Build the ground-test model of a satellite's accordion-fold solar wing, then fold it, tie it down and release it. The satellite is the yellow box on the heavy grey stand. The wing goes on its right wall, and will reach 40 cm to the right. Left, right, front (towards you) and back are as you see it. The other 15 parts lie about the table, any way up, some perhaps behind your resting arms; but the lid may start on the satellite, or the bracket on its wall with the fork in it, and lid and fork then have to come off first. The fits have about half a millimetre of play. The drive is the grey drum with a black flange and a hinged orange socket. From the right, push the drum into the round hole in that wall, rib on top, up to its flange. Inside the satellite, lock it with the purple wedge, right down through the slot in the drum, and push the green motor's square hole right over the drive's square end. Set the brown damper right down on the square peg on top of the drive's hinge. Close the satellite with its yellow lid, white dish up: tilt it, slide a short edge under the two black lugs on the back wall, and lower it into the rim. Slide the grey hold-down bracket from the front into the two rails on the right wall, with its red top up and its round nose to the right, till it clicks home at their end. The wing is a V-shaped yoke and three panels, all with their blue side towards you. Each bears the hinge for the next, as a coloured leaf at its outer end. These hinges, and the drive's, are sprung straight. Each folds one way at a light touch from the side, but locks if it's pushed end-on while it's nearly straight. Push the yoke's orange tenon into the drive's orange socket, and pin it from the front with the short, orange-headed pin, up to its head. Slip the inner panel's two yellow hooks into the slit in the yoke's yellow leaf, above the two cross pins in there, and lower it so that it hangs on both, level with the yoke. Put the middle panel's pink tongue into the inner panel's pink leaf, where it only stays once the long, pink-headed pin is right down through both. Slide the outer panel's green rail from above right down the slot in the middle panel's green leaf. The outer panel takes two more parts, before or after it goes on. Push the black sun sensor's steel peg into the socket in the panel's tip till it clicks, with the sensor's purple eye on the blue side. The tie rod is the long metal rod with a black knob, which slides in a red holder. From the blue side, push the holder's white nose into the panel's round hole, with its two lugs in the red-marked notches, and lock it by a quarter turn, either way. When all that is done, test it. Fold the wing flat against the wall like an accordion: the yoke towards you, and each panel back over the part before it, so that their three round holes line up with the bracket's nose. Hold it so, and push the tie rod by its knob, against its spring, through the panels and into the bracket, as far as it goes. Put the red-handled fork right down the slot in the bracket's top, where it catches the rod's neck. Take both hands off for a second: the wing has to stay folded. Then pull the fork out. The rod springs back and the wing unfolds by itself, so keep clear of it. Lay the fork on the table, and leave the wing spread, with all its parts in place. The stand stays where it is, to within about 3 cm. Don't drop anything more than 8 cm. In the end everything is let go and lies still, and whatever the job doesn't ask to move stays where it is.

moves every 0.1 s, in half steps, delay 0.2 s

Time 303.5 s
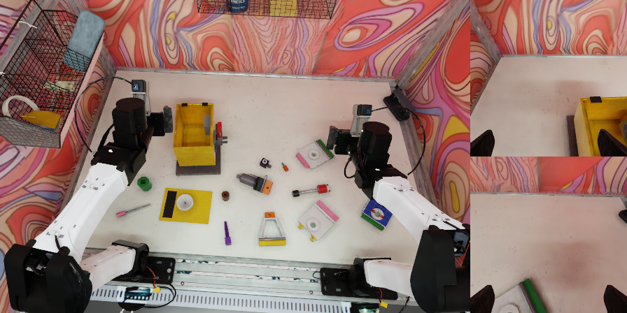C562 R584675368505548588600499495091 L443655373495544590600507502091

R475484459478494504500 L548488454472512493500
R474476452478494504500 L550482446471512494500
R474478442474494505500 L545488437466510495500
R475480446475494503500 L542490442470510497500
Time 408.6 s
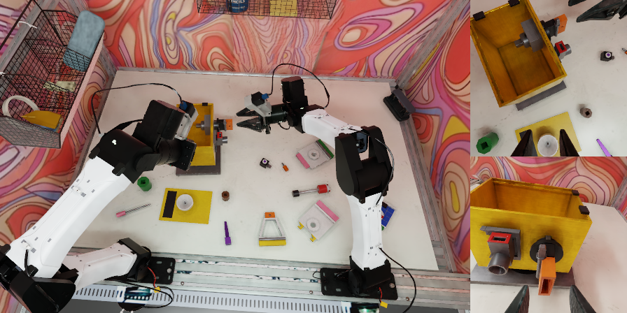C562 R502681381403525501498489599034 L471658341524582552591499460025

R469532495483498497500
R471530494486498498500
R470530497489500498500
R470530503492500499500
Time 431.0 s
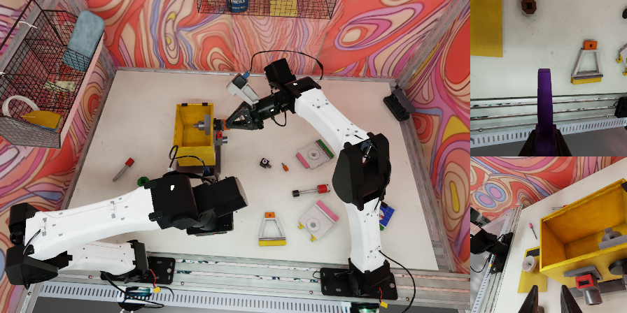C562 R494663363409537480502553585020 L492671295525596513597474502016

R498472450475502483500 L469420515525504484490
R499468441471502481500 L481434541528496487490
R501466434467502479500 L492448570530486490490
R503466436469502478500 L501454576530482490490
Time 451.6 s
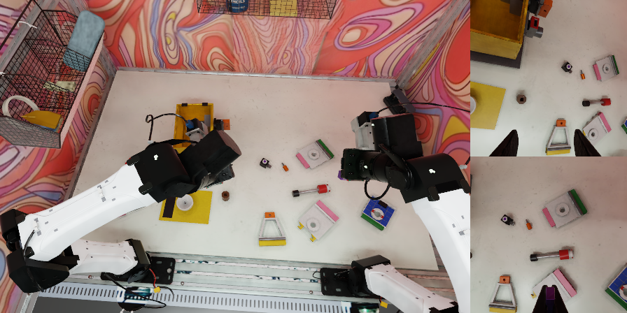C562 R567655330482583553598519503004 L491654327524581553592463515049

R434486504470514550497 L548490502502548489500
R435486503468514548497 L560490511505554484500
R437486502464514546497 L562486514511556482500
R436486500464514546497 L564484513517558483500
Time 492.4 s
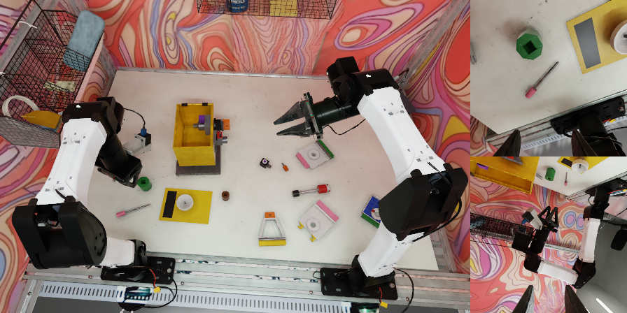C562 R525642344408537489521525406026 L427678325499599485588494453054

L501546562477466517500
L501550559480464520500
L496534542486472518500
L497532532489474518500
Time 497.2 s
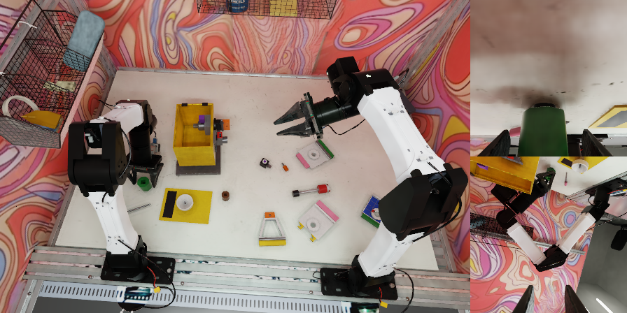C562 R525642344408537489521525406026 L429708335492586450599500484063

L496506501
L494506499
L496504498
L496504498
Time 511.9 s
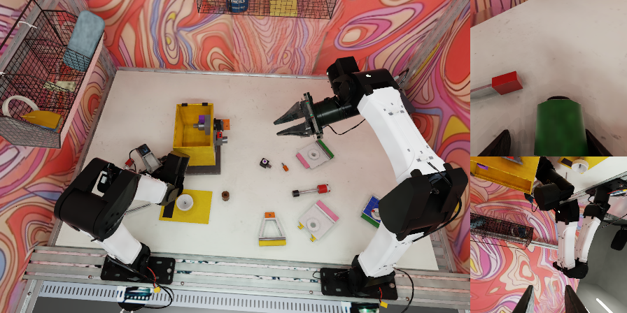C562 R525642344408537489521525406026 L429711356442552563576505565063

L474380549507504472500
L452368556510510473500
L446366552511518477500
L457374539507528482500
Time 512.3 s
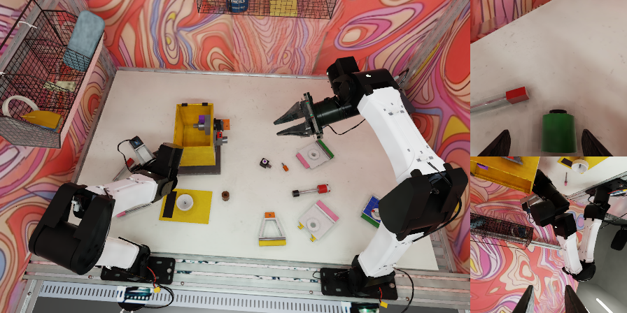C562 R525642344408537489521525406026 L426699357446556563575499566063

L464374536504534485500
L494418536490532480500
L521462535479528475500
L540506528467524472500
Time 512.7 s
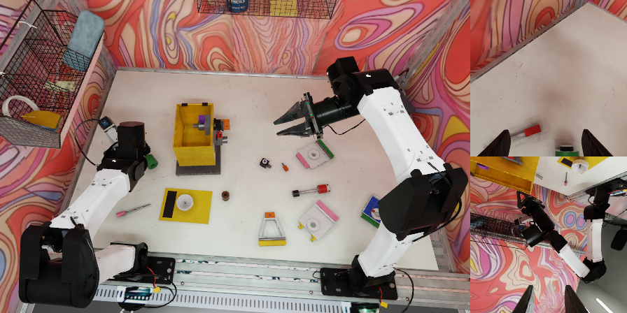C562 R525642344408537489521525406026 L415682361455561565578492562063

L542528516463516470500
L536526508463510470500
L533516508467504469500
L534510505469500468500
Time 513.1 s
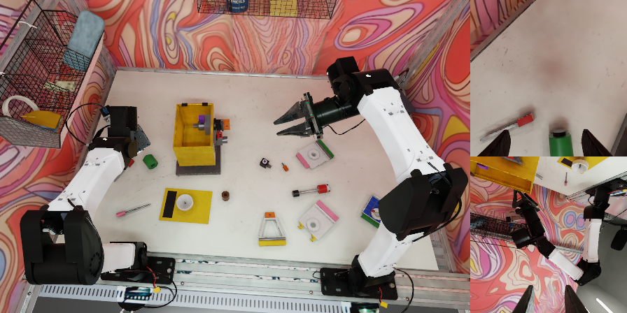C562 R525642344408537489521525406026 L420686363469579553583495555063

L534510502468496467500
L535508497468494467500
L532508493466490468500
L532504489466488468500
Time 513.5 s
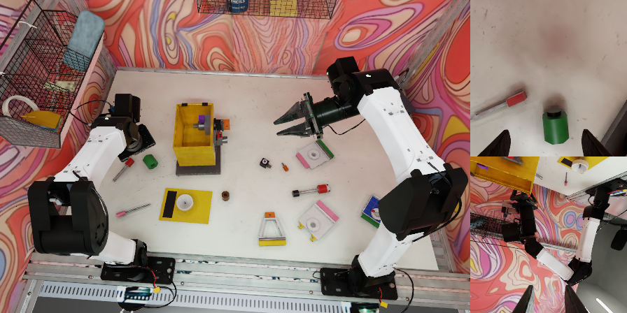C562 R525642344408537489521525406026 L424692362481592533583498555063

L532502486465486469500
L529500486466484471500
L529500486470484473500
L521494492480486480500
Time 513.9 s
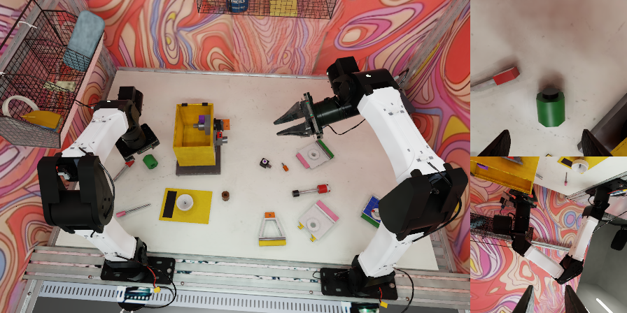C562 R525642344408537489521525406026 L429696359493599510581500559063

L516496498489490486500
L509496506497492490500
L505500514504492492500
L504502519505492494500
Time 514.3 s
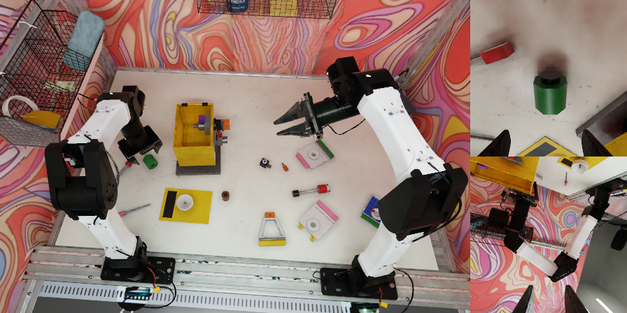C562 R525642344408537489521525406026 L432698355500600495579503562063

L504504519505492494500
L503508518505492494500
L503504518506494495500
L501500519509494496500
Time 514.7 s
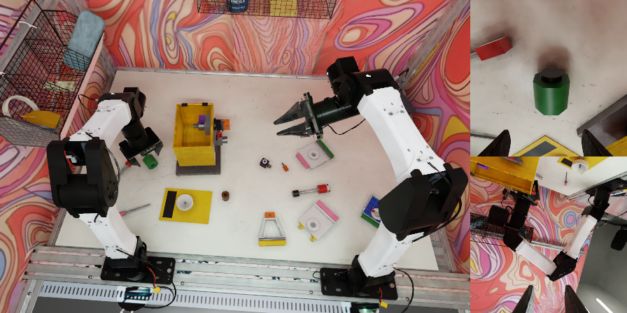C562 R525642344408537489521525406026 L432699354502600492578503562063

L501498522509494496500
L501498522509494496500
L499496523510494497500
L498496521510494497500
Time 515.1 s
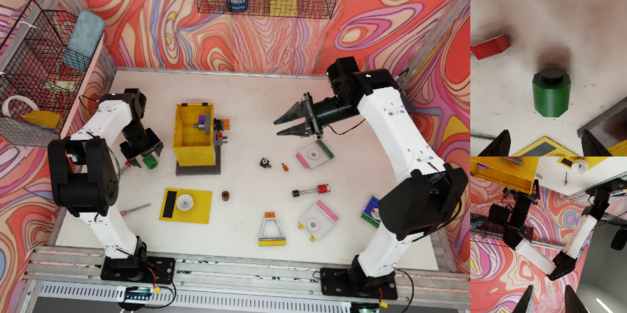C562 R525642344408537489521525406026 L432700354502600492578503563063

L498496521510494497500
L500496520509494496500
L500494520509494496500
L500494520510494497500
L500494520509494498500
L500494520509494498500
L501494522510494497500
L501494522509494496500
L501494522509496496500
L501494522510496497500
L501494522510496497500
L501494522510496497500
L501494522510496497500
L501494522509496496500
L501494522509496496500
L500494520508496497500
L499494518509496498500
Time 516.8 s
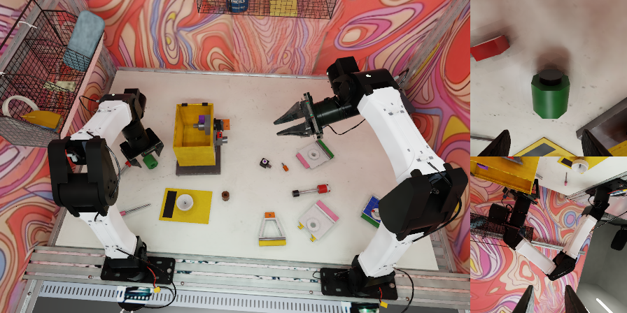C562 R525642344408537489521525406026 L432700354503600492578503563063

L499494518509496498500
L499494518507496500500
L499494516506496498500
L499494516506496498500
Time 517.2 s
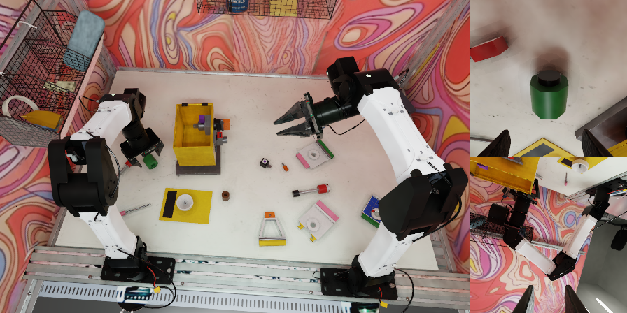C562 R525642344408537489521525406026 L432700355503600493578502563063

L499494516506496498500
L499494516506496498500
L499494516506496498500
L499494516506496498500
L499494516506496498500
L499494516506496498500
L499494516506496498500
L499494516506498498500
L499494513
L500494510
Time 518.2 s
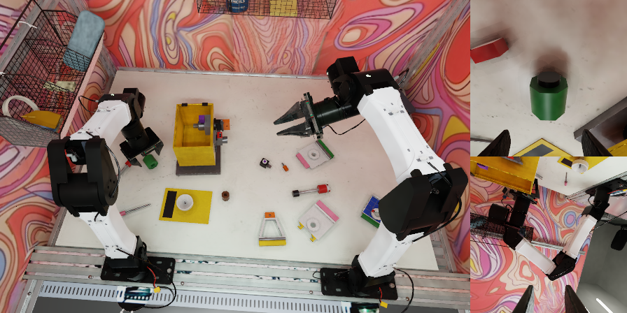C562 R525642344408537489521525406026 L432700355504600494577501564063

L502496509
L502496509
L502496509
L500496507
L500496507
L500496507
L500496507
L500496507
L499496506
L501498504
hold
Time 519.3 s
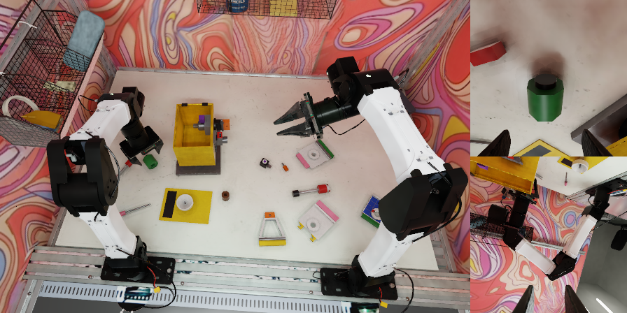C562 R525642344408537489521525406026 L432700356504600495576500564063

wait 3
L500510500501502502500
L499520498502504503500
L499532496
L502540489
L502534489
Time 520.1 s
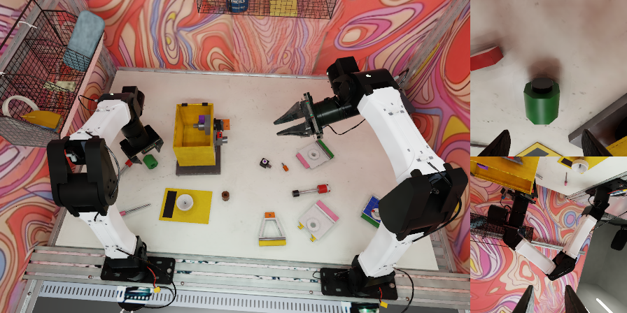C562 R525642344408537489521525406026 L432701358504600497576499564063

L503532490
L504528492
L503526490
L502526489
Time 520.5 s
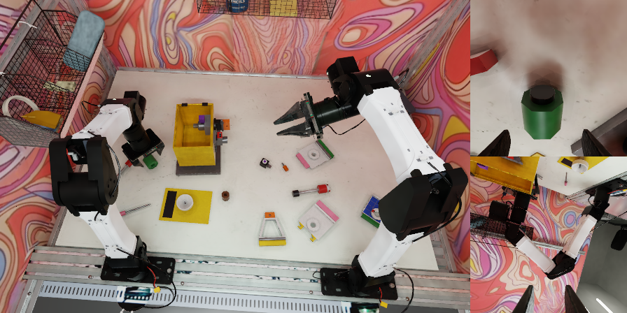C562 R525642344408537489521525406026 L432705357504600497576498564063

L502526489
L503526488497504502500
L503524488496504501500
L501520487496504501500
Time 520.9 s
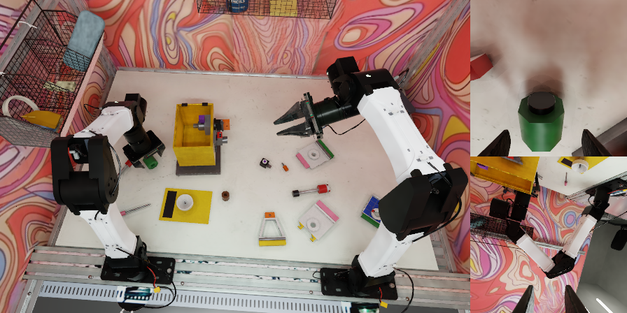C562 R525642344408537489521525406026 L432707357504600498576498564063

L501514487
L502512486497504502500
L504512485496504501500
L504510485496504501500
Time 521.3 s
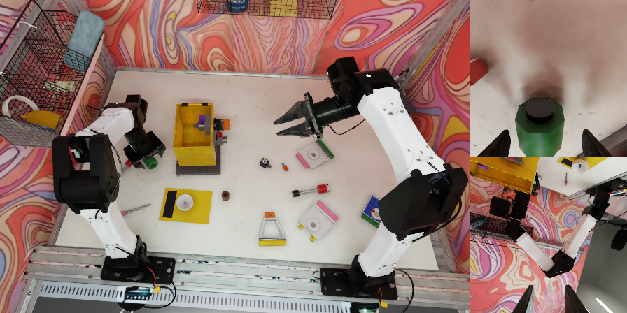C562 R525642344408537489521525406026 L432708358504600498576498564063

L502510486496504501500
L504510485496504501500
L504510485496504501500
L504510485496504501500
L504510485494504502500
L502510486494504502500
L501508487496504501500
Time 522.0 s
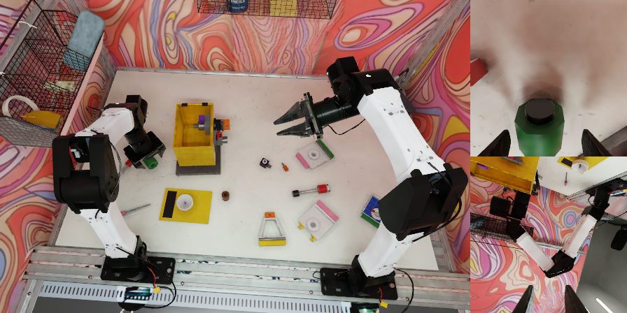C562 R525642344408537489521525406026 L432709358504600498576498564063

L501506487
L501506487
L502506489
L502504489
L502504489
L502504489
L502504489
L502504489
L502504489
L501502492
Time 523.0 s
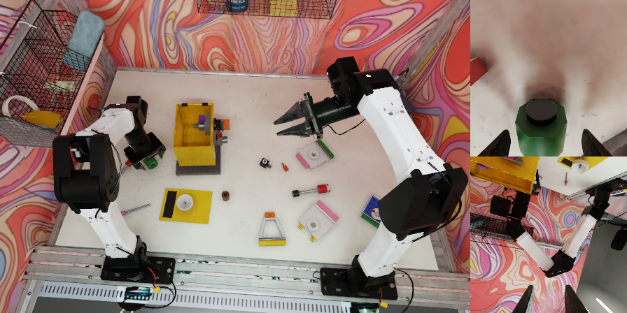C562 R525642344408537489521525406026 L432709357504600497577499564063

L501500494
hold
L500498497500502503460
L502498499500500503460
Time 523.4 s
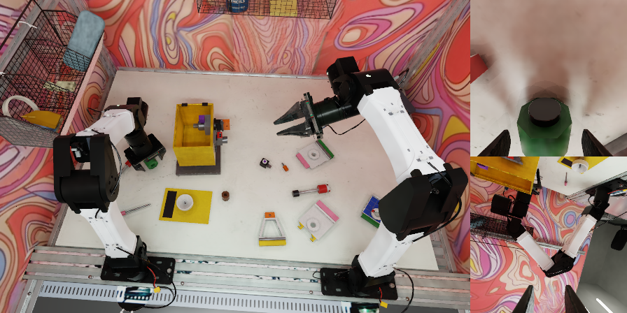C562 R525642344408537489521525406026 L432710356504600496577499564063

L500498500501500502460
L500498500501500502466
L499498498501500502466
L499498498501500502466
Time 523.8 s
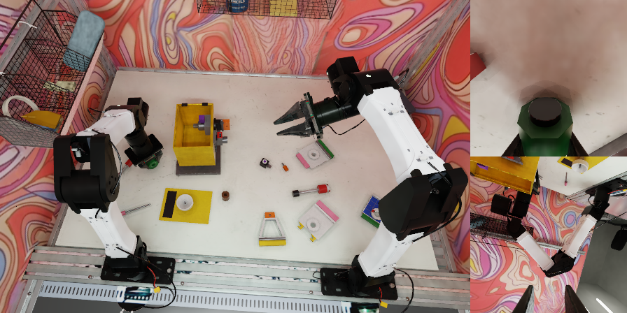C562 R525642344408537489521525406026 L433710356504600496577499563035

hold
hold
hold
hold
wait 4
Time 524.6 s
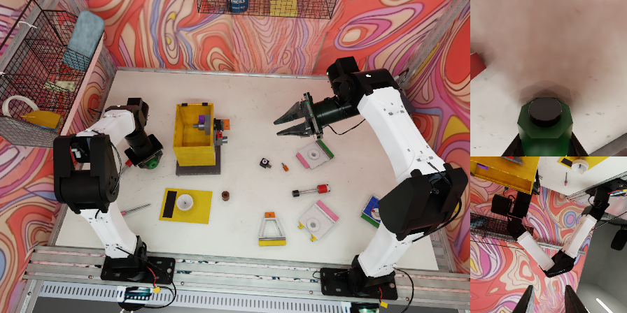C562 R525642344408537489521525406026 L433710356504600496578499563035

L499484498
L498468497498500501490
L502446503498496501490
L508424514503492500490
L519394536511484502490
L529378543515476504490
L541368542517468503490
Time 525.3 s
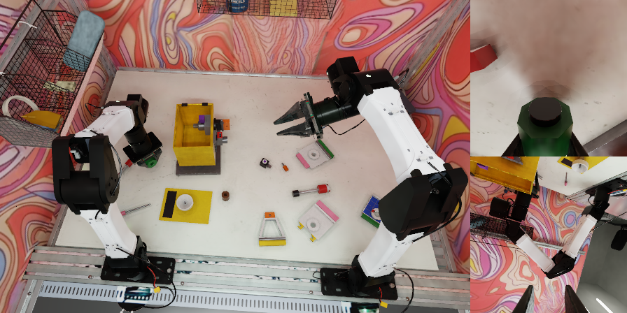C562 R525642344408537489521525406026 L433705356503600495577501564035

L546366536517460503490
L548364522514456499490
L548362512516452498490
L547368500516450495490
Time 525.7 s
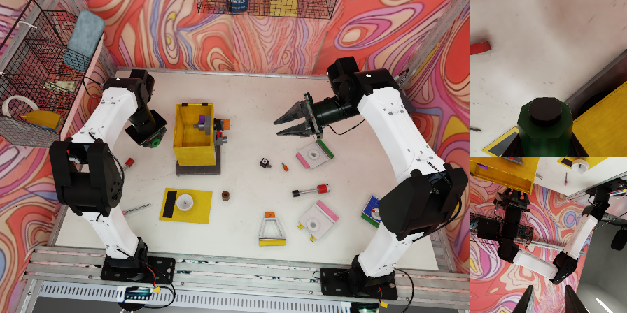C562 R525642344408537489521525406026 L440686365501600506569495572035

L548378492515448494490
L551408488516446491490
L553434491519444489490
L554470495518444484490
